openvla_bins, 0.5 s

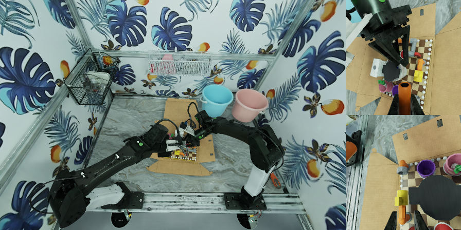R 63 166 830, -76 54 35, 10 -44 89, 23. L 0 159 747, 54 16 82, 7 97 -24, 14. Camera 854, 3 -64 -76

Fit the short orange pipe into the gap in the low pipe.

128 128 128 128 128 128 62 124 159 156 157 119 148 24
